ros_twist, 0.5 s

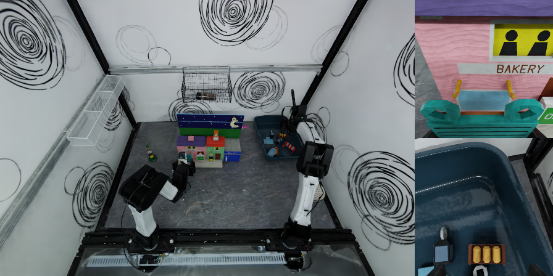R 600 -451 114, 62 -16 -77, -24 -97 1, 68. L 383 175 76, 95 -3 -31, -3 -100 1, 69. Camera -128 55 890, 64 0 -77, -1 -100 0

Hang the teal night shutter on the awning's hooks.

right_twist: {linear: {x: 0.000, y: 0.000, z: 0.000}, angular: {x: 0.00, y: 0.00, z: 0.00}}
right_gripper: {position: 0.068}
left_twist: {linear: {x: 0.024, y: 0.002, z: -0.003}, angular: {x: 0.00, y: -0.01, z: 0.01}}
left_gripper: {position: 0.029}
